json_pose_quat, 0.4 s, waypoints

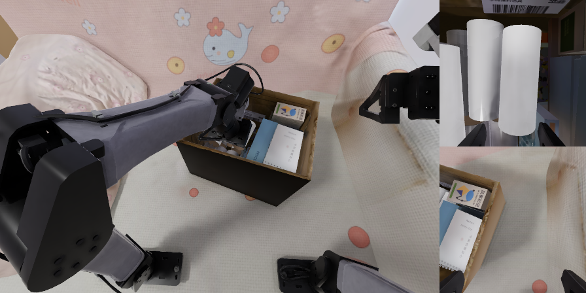R 270 -266 327, 49 0 -87, 0 -100 0, 92. L 343 -11 105, 27 -28 -92, -35 -92 18, 49. Camera 50 19 565, 49 4 -87, 5 -100 -1
{"right": {"position": [0.270, -0.266, 0.327], "rotation": [0.002, -0.968, -0.001, -0.253], "gripper": 0.092}, "left": {"position": [0.343, -0.011, 0.105], "rotation": [0.118, 0.967, -0.160, 0.159], "gripper": 0.049}}

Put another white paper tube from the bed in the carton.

{"right": {"position": [0.270, -0.265, 0.327]}, "left": {"position": [0.351, 0.032, 0.253], "rotation": [0.114, 0.964, -0.187, 0.150], "gripper": 0.058}}
